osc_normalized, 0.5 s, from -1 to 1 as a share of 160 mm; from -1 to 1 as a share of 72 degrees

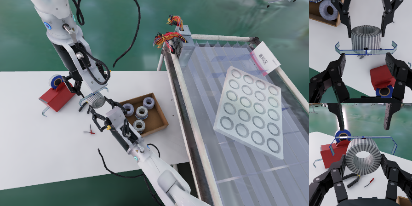R 426 125 196, 78 61 -13, 61 -79 -1, 62. L 453 141 245, 0 0 -100, -61 79 0, 71. Camera 147 -4 717, 46 -18 -87, -9 -98 15

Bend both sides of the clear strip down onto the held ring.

[-0.004, -0.003, -0.009, 0.000, 0.000, 0.000, 0.08, -0.027, -0.018, -0.271, 0.000, 0.000, 0.000, -0.46]
